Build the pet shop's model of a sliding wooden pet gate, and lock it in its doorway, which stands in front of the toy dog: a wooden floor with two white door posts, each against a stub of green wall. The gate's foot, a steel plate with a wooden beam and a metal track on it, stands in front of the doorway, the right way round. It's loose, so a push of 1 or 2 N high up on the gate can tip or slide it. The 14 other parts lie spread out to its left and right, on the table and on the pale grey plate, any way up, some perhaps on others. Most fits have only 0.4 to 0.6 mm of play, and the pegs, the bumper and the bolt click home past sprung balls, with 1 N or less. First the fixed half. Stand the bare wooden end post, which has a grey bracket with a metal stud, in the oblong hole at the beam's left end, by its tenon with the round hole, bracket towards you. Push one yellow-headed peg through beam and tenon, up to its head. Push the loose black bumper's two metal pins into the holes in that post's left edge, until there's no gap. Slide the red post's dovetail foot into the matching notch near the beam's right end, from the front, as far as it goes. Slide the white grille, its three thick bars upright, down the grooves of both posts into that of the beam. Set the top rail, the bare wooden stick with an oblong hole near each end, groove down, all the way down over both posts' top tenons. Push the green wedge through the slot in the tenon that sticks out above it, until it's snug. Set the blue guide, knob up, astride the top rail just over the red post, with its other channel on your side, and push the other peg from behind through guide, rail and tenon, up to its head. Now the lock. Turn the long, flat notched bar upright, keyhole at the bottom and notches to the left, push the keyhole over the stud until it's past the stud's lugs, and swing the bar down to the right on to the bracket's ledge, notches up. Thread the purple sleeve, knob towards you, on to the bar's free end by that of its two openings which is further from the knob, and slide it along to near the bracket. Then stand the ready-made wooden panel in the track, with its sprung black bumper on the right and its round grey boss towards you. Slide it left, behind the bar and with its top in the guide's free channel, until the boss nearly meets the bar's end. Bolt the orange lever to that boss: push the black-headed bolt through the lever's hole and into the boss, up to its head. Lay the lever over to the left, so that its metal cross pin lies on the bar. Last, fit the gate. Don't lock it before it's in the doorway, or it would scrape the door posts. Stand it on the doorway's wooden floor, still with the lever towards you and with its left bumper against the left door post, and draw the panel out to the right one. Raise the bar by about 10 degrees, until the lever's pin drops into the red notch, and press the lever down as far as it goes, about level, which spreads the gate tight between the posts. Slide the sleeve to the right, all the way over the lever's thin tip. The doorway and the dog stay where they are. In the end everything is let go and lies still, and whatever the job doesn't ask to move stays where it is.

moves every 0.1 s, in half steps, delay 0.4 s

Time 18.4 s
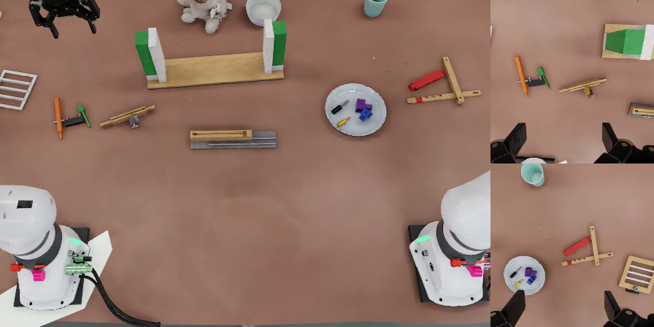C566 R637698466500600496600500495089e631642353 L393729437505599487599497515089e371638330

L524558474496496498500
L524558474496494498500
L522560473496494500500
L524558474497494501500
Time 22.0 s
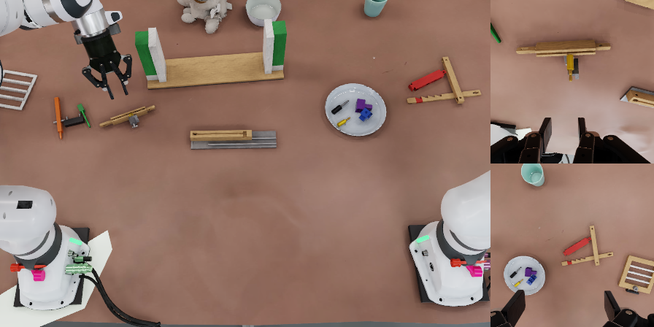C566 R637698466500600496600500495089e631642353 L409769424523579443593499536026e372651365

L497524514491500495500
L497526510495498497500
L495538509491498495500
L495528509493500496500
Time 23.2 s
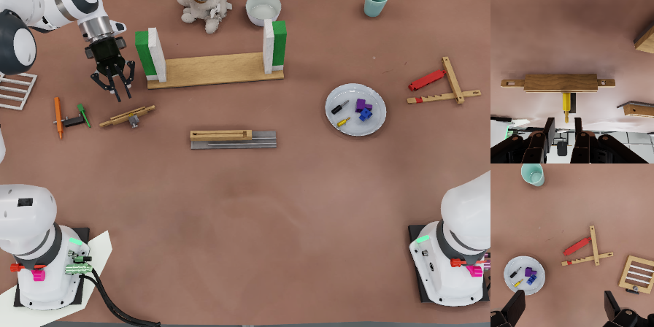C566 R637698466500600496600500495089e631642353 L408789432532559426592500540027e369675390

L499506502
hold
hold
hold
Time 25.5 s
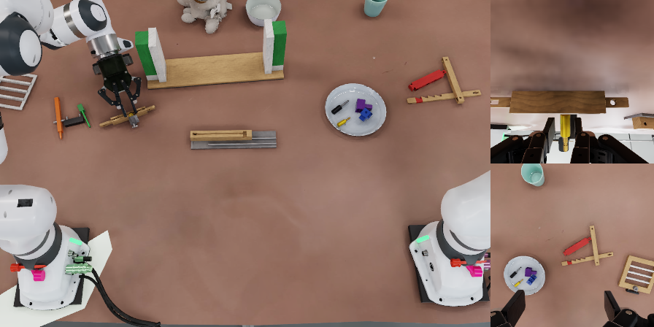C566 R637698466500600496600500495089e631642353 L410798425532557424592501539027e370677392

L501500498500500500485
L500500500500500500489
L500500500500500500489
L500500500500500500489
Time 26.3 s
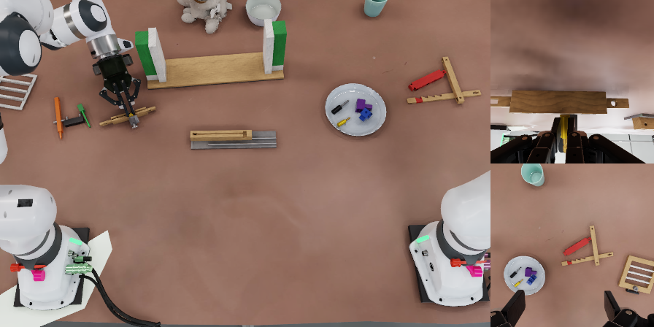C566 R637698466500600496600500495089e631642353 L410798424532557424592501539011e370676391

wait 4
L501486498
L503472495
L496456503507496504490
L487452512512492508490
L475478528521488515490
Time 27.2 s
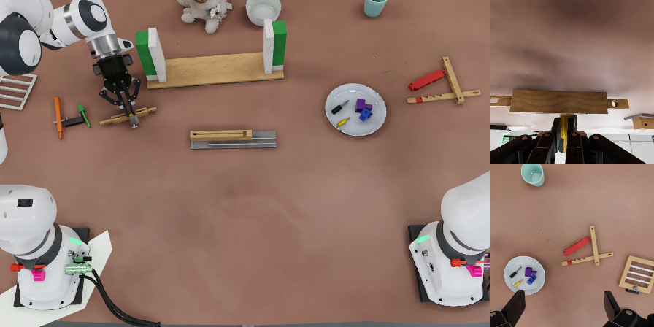C566 R637698466500600496600500495089e631642353 L411797424532557424592501539011e370675390

L470506537527486518490
L469524538529486522490
L469518534528486521490
L467512539528486521490
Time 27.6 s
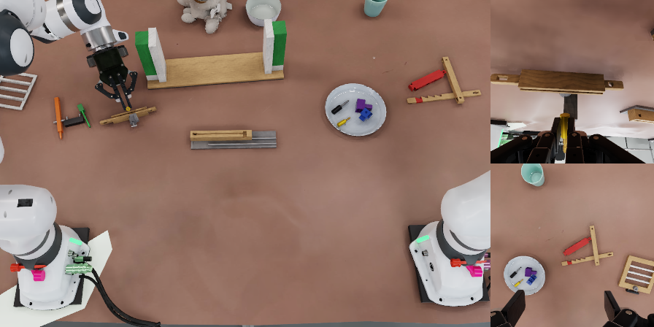C566 R637698466500600496600500495089e631642353 L408789428532565431590502544011e370668385

L467514539528486521490
L467516539529486522490
L469516538529486522490
L468514537529486522490
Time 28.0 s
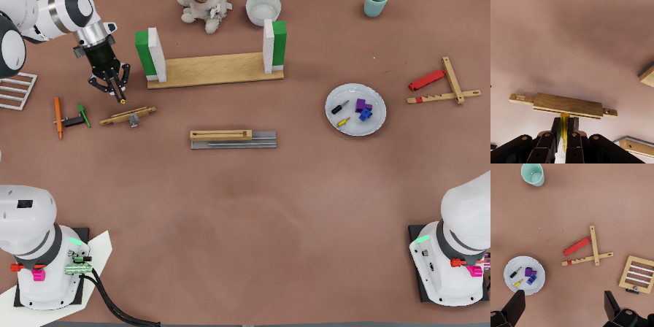C566 R637698466500600496600500495089e631642353 L402793437528582450584505554011e371661379

L467516539528486521490
L480510521516492513490
L483508516515494510490
L478506525516492513490
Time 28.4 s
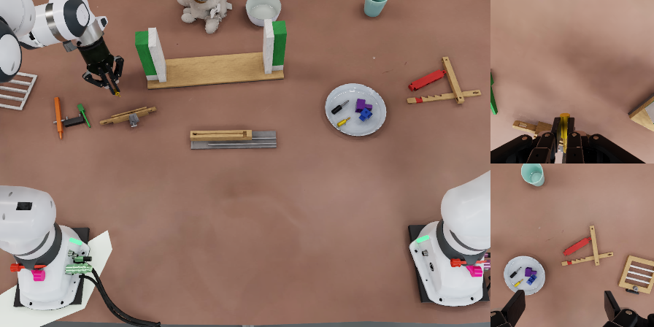C566 R637698466500600496600500495089e631642353 L395796446518594471577505564011e373657374

L477506524520492514490
L490504511510496507490
L490502511508496506490
L487502512508494506490
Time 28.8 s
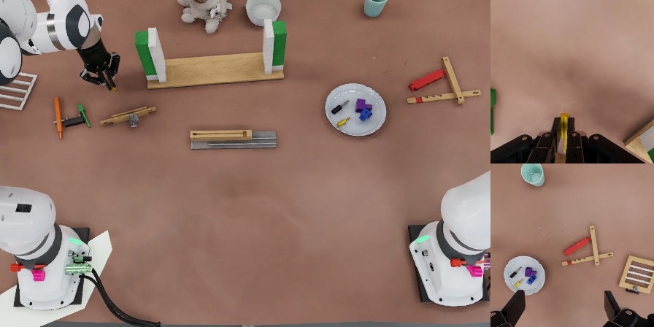C566 R637698466500600496600500495089e631642353 L390798452511598485572503569011e374655372

L488504514510494507490
L491504509508496506490
L487502512508496506490
L490502511508496506490
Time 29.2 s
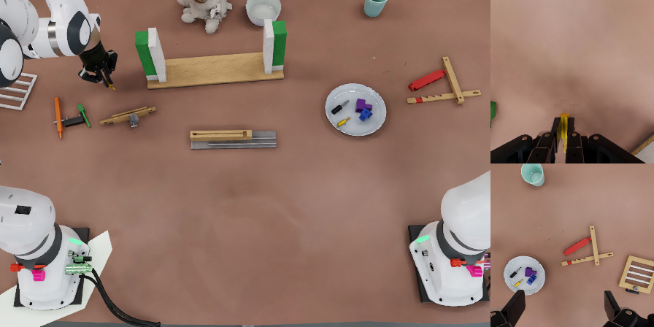C566 R637698466500600496600500495089e631642353 L388799455506600492570501572011e375655371

L493504510508496506490
L496502504504498504490
hold
hold
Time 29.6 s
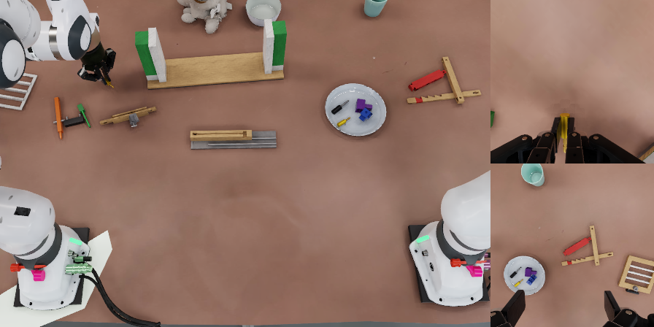C566 R637698466500600496600500495089e631642353 L386800457503600498567500574011e376655371

hold
hold
hold
L500508500
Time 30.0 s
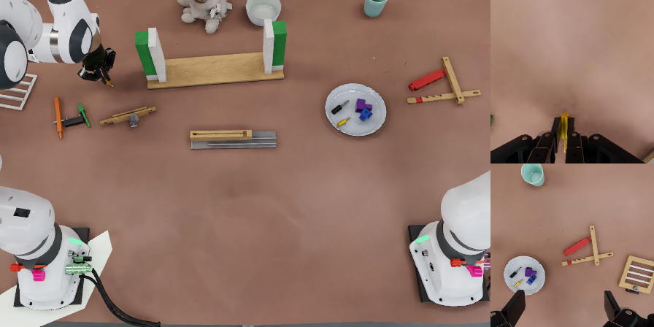C566 R637698466500600496600500495089e631642353 L386800458501600500567500574011e377655371

L500516500
L499518502501500503490
L498516504
L500512504
L498512504
L498510504
L501508503
L501504503
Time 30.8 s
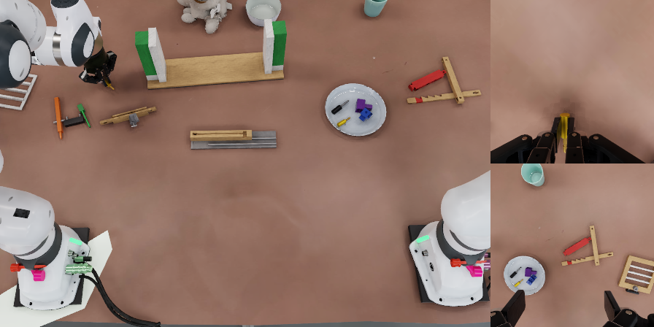C566 R637698466500600496600500495089e631642353 L386804457499600500567500574011e377656373

L501504503
hold
hold
hold
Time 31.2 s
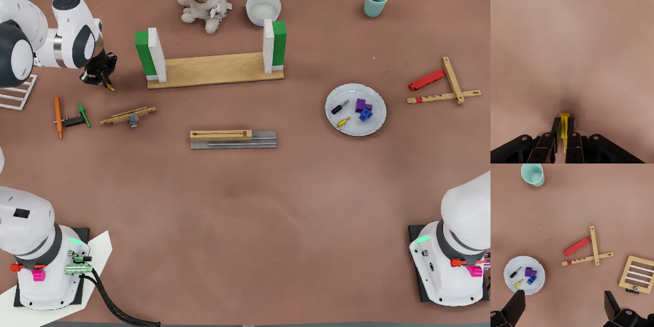C566 R637698466500600496600500495089e631642353 L385805458499600500567501574011e378657374

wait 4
L500502500500502500514
L500502500500502500511
L500502500500500500511
hold
L500494500
L501496498
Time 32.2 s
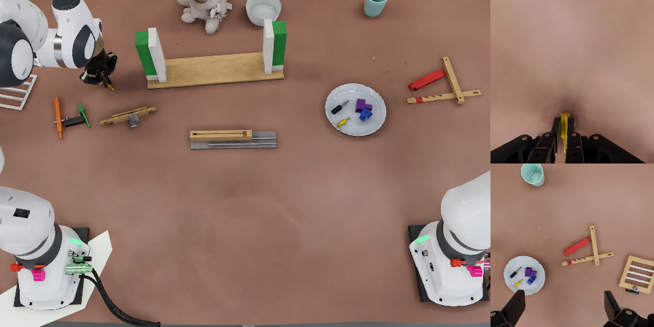C566 R637698466500600496600500495089e631642353 L385806458499600500567500574019e378657374

hold
hold
hold
hold
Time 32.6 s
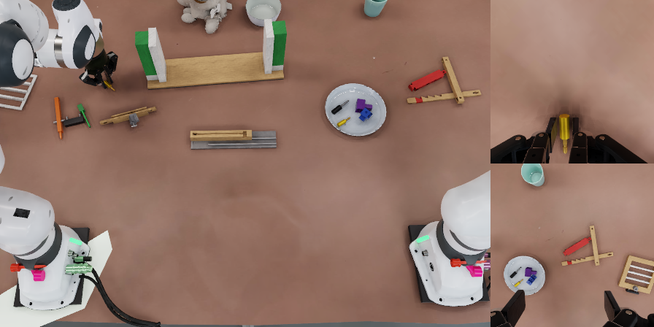C566 R637698466500600496600500495089e631642353 L386806458500600500567500574022e377657374

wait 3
L500476500
L500454500
L502436487501492494500
L504438475500484487500
L507458463499478479500
L509470464498474477500
L514484464499472475500
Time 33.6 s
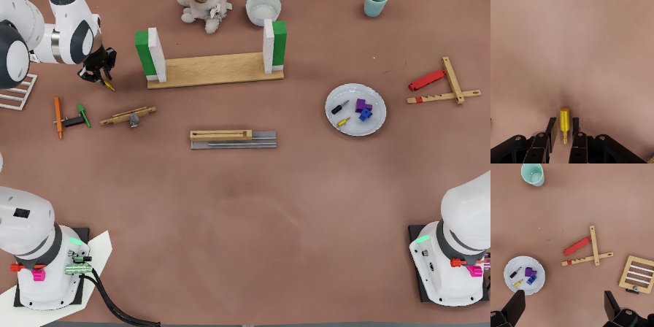C566 R637698466500600496600500495089e631642353 L386797458501600501565499576022e376654369

L514488464501472476500
L511490465501474476500
L511492465501474476500
L510496467502472474500
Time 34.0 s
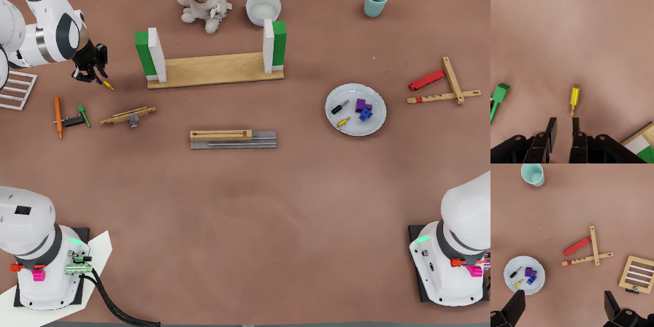C566 R637698466500600496600500495089e631642353 L387790450516599501549491587022e373648360

L511498465503472477500
L511500465503472477500
L513500466501472476500
L510502467501472476500
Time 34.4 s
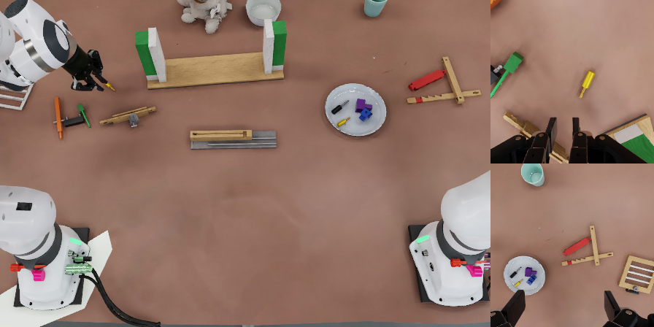C566 R637698466500600496600500495089e631642353 L389789443532595506528485595022e370645355

L508502466501472476500
L510504467503472477500
L510508467503474477500
L509514469502474479500
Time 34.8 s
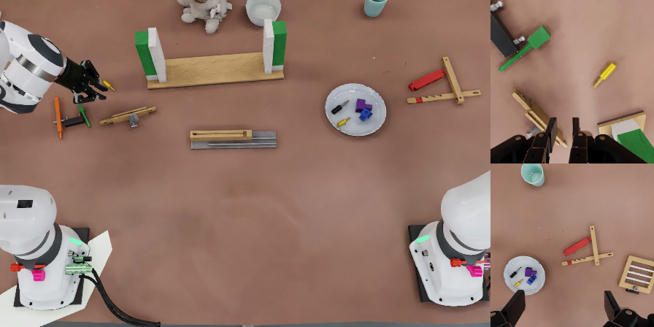C566 R637698466500600496600500495089e631642353 L391789435546588514504483598022e369643350

L506514474501476480500
L505510480503484486500
L505510487501488489500
L502512492500490491500
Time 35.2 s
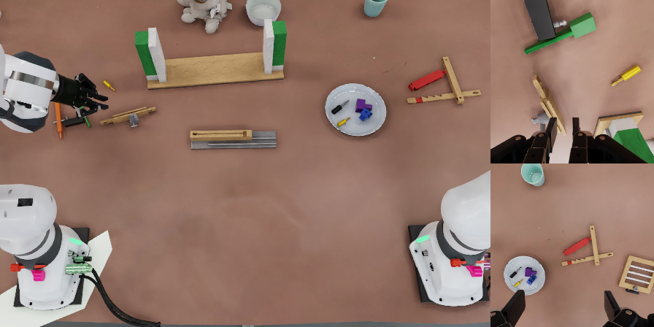C566 R637698466500600496600500495089e631642353 L393791428556579524481484597022e369642348

L502514492502490492500
L501512494502492492500
L502512492501492494500
L501512494501492494500
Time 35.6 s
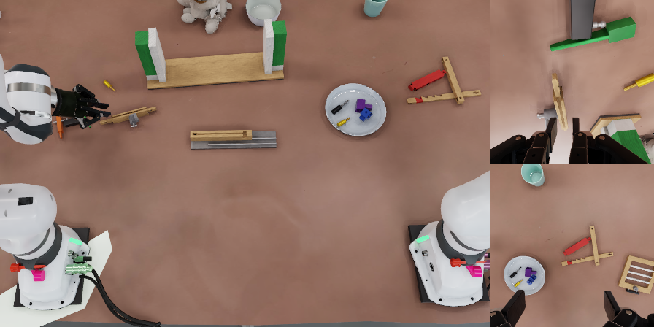C566 R637698466500600496600500495089e631642353 L395793424560574530470486594022e368642348

L500510496502492496500
L499506497
hold
hold
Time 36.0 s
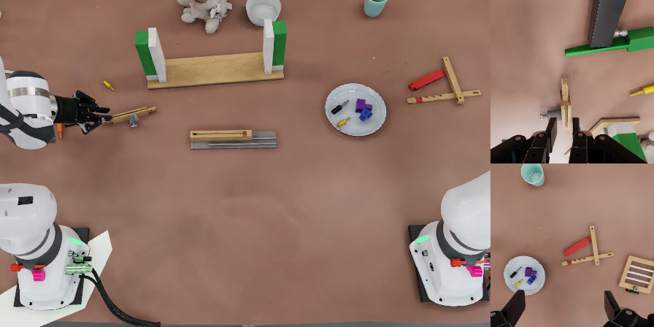C566 R637698466500600496600500495089e631642353 L395795423561571534463488592022e367643350

hold
L509514509500506500507
L517526515498510499507
L520532519496512498505
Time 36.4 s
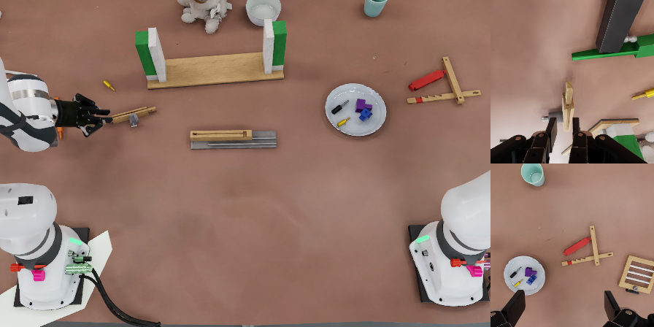C566 R637698466500600496600500495089e631642353 L395795422561571535462487592022e367644352

L512524515498508499500
L512514508
L512512504
L511514505
L508514506
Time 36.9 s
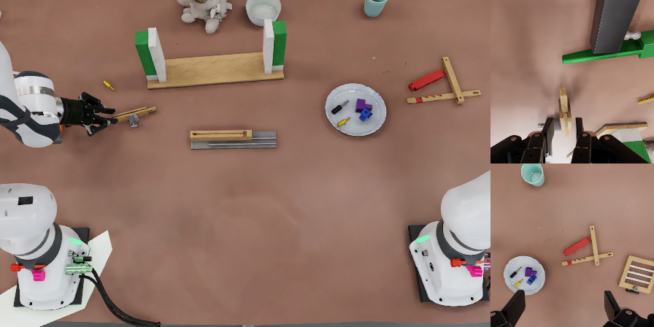C566 R637698466500600496600500495089e631642353 L398800425564571530468488594029e367646358

L509512505
L509510505
L507508504
L504506502
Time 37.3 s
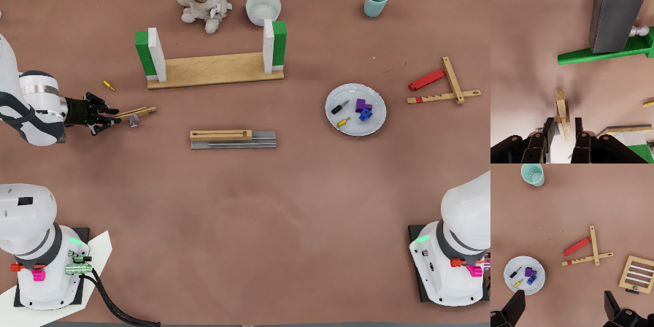C566 R637698466500600496600500495089e631642353 L400802426564570530468489594028e367648361

L502504501
hold
hold
L500502500500500500471
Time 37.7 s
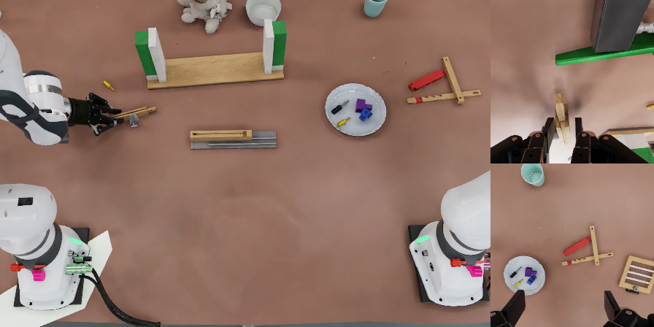C566 R637698466500600496600500495089e631642353 L401804426564570530468489594028e368649363

L500502500500500500471
L500502500500500500474
L500500500500500500484
L500500500500500500485
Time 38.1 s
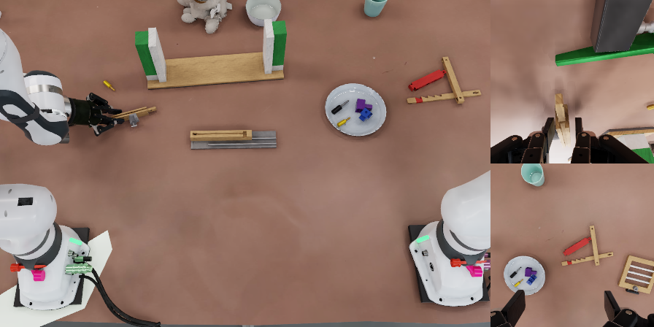C566 R637698466500600496600500495089e631642353 L401804426564570530468489594026e368649363

L500500500500500500485
hold
hold
hold
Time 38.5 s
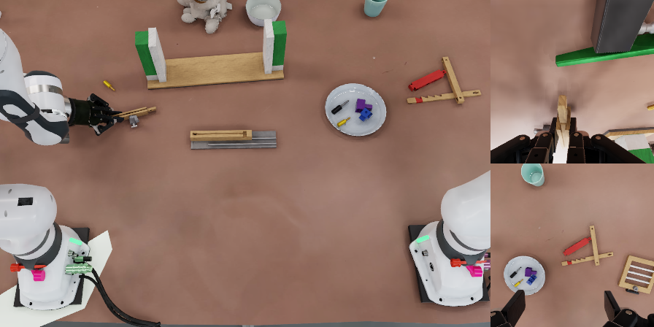C566 R637698466500600496600500495089e630642351 L401804426564570530468489594015e368649363

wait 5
R476512490503500499500
R452526480504502500500
R438534473505502498500
R444532474505502498500
R446530477505502498500
R443532476505502498500
R442532473505502498500
R444532474507502499500
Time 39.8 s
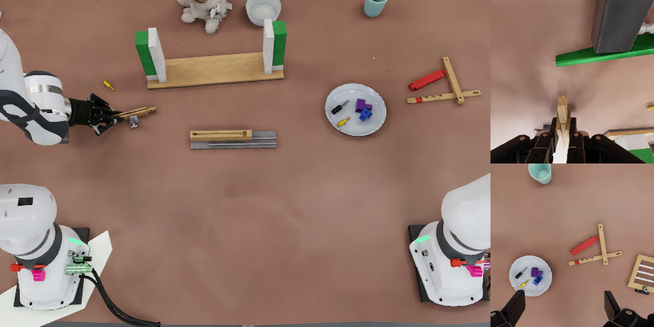C566 R626703462501600499600499494089e630640345 L401804426564570530468489594015e368649363

R446532475507504499500
R446530475505504498500
R445530477505502498500
R444530478505502498500
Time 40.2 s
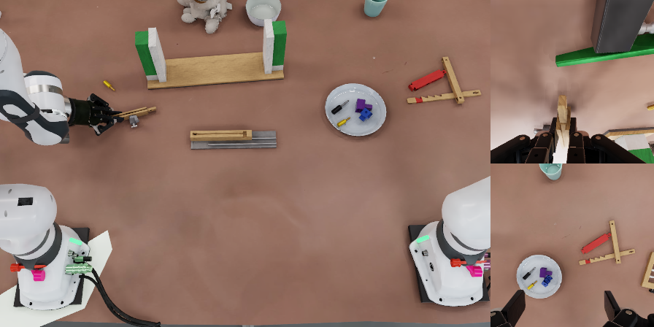C566 R614710457501600502600499493089e629639339 L401804426564570530468489594015e368649363

R443532476507502499500
R444530474505502498500
R446530475505502498500
R445530477505502498500
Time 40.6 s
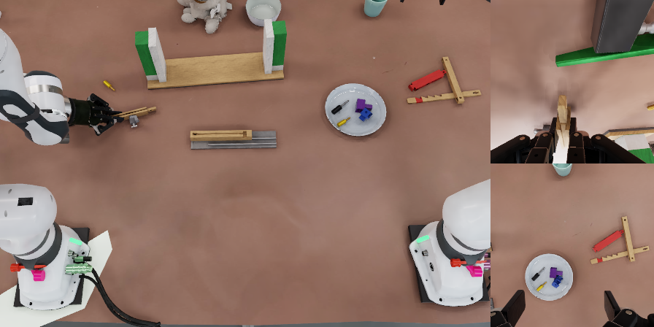C566 R602716452502600506600499491089e629638333 L401804426564570530468489594015e368649363

R442532477507502499500
R443532476507502499500
R446530475505502498500
R446530477505504498500
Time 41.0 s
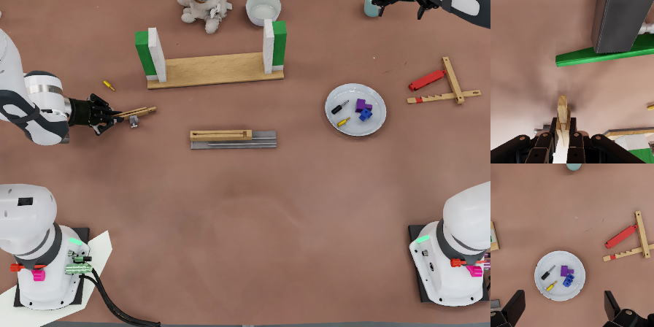C566 R590722447503600509599498489089e628638330 L401804426564570530468489594015e368649363

R445530477505504498500
R442532477507502499500
R442532477505502498500
R444530478505502498500
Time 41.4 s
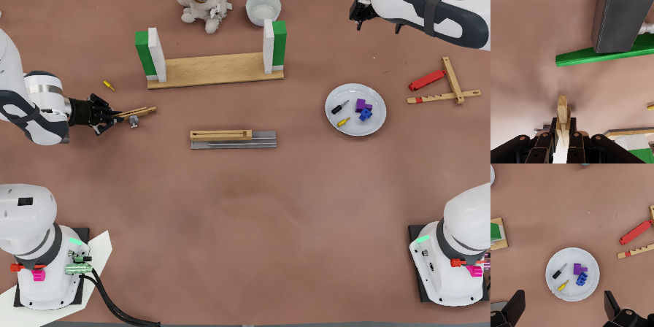C566 R578728442504599513599498488089e627638328 L401804426564570530468489594015e368649363

R443530480505502498500
R443532480507502499500
R444532478505502498500
R444532478505502498500
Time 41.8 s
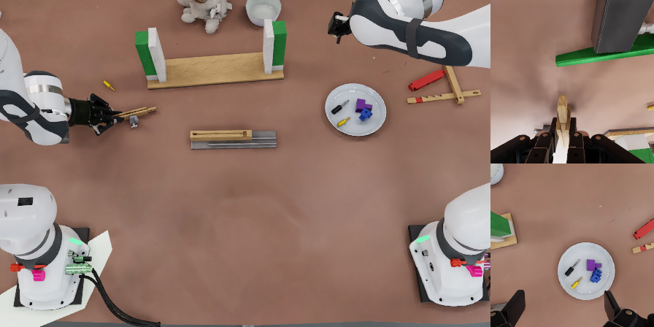C566 R566735437505598517599497486089e625638329 L401804426564570530468489594015e368649363

R443530480505502498500
R441530479507502499500
R442530477505502498500
R442530477505502498500
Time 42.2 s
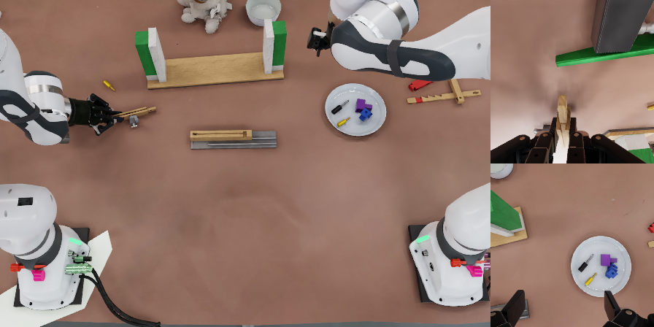C566 R554741432506598520599497485089e622638331 L401804426564570530468489594015e368649363

R443530480505504498500
R442532482506504501500
R443530480505502498500
R441530479505502498500
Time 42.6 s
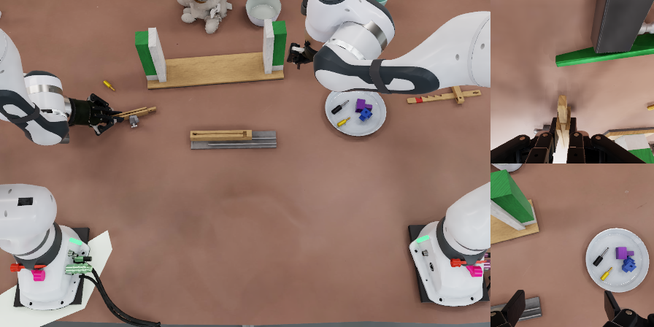C566 R542747427507597524599496484089e618639335 L401804426564570530468489594015e368649363

R439530478505502498500 L499486502
R441530479505502498500 L499472502
R443530480505502498500 L500448500
R440530481505502498500 L500434496
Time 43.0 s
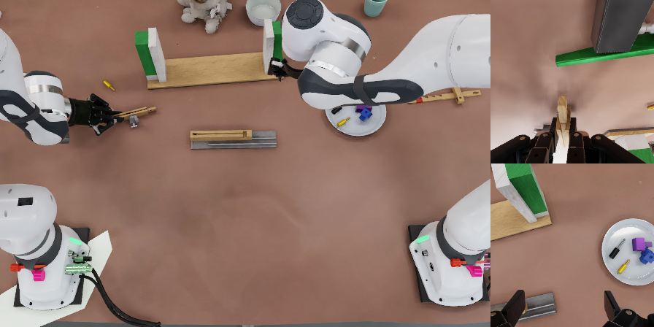C566 R530754422508596527598497482089e613641340 L401804426564570530468489594015e368649362

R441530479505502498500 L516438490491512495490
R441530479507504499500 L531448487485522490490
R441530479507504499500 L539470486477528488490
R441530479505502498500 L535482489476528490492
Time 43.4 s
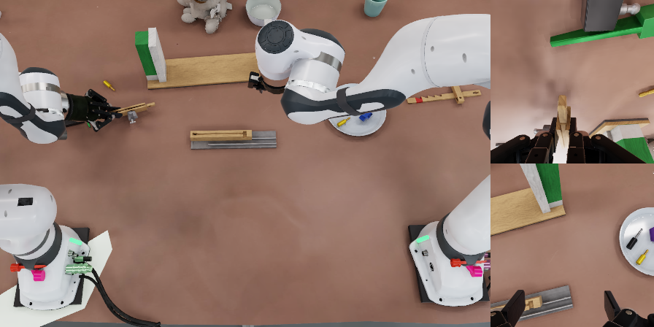C566 R518760417509595530598497480089e607644346 L401795427564570531468488594015e368646357

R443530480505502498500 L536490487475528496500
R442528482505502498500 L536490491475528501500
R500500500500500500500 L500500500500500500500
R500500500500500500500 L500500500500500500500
